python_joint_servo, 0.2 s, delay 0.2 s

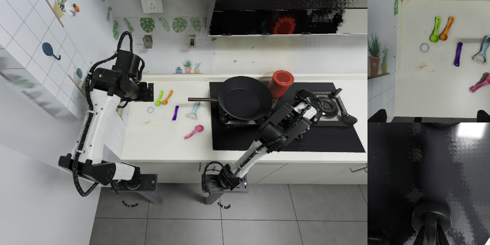R joints -52 115 82 -57 -4 34, 239 -492 29, 6 5 -100, -99 -8 -7, 10. L joints -16 77 99 -84 -7 -15, 275 152 303, 48 -1 -88, 1 -100 2, 94. Camera -168 -45 887, 48 3 -88, 2 -100 -2
right.servo_j([-0.905, 2.007, 1.437, -0.999, -0.078, 0.585])
right.gripper.move(0.010)
left.servo_j([-0.279, 1.346, 1.728, -1.465, -0.122, -0.263])
left.gripper.move(0.094)

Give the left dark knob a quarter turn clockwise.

right.servo_j([-0.904, 2.004, 1.441, -1.007, -0.071, 0.684])
right.gripper.move(0.007)
